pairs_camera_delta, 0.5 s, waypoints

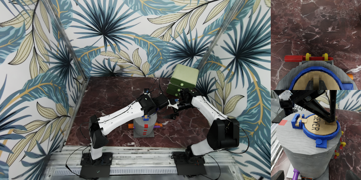R 181 138 746, -93 31 21, -14 -81 56, 83. L 65 114 730, -3 9 100, 100 -1 3, 7. Camera 890, 2 -61 -79

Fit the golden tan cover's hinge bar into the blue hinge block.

R: position x=+0 y=+0 z=+0 rotation rx=+0.1 ry=-0.1 rz=+0.0 grip=+1 | L: position x=-2 y=+3 z=+0 rotation rx=-0.8 ry=-0.3 rz=+0.5 grip=+14
